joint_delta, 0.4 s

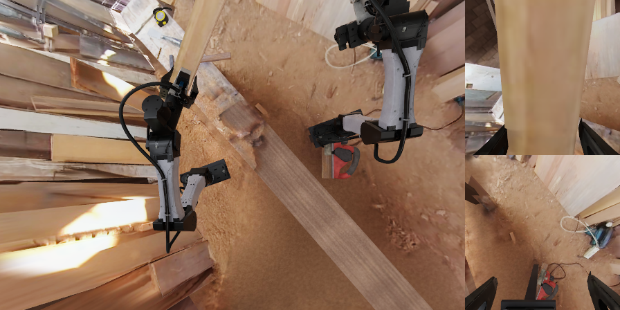R joints -13 77 98 -85 -5 -12, 270 -355 313, 47 -1 -88, 1 -100 2, 92. L joints -17 61 67 -27 13 32, 329 171 356, 81 -48 -35, -59 -69 -42, 68. Camera 3 5 1088, 5 14 -99, -34 -93 -15

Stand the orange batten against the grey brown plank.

L555557479570438473459
